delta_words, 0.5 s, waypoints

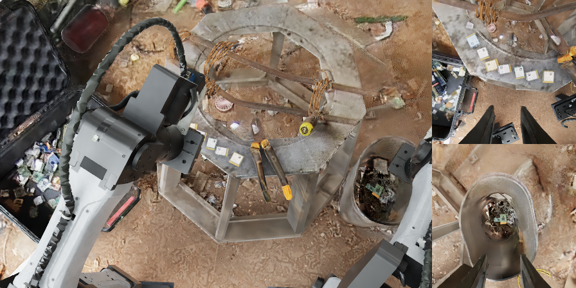R 410 856 305, 20 93 30, 83 0 -55, 38. L -54 664 288, 24 89 38, 89 -5 -45, 30. Camera 1096, 0 92 39, 100 0 0

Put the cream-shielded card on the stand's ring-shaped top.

R open 1 L down 3 away 4 tipaway 0 close 1
